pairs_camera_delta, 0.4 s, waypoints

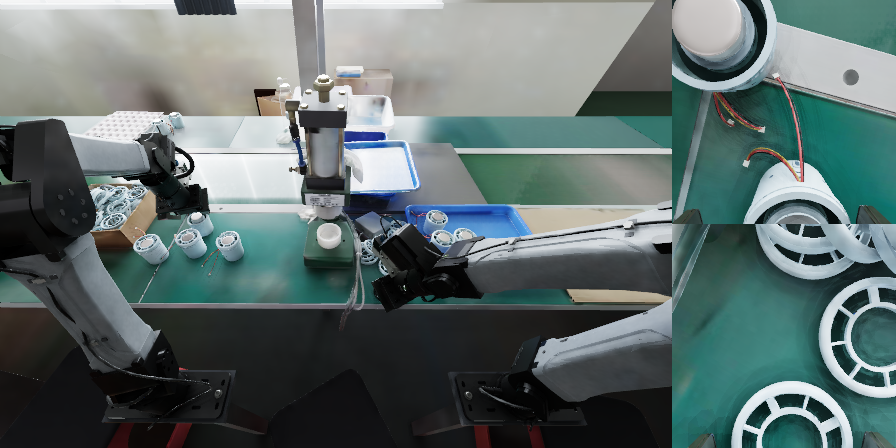R 128 151 604, -21 32 92, 87 -37 33, 71. L -396 -31 705, -9 38 92, 96 -20 17, 75. Camera 565, 0 -67 -74

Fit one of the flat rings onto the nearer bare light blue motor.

R: position x=+1 y=+1 z=+1 rotation rx=-0.3 ry=+0.1 rz=+0.2 grip=-1 | L: position x=+7 y=+18 z=+5 rotation rx=-2.1 ry=+1.5 rz=+0.5 grip=-1
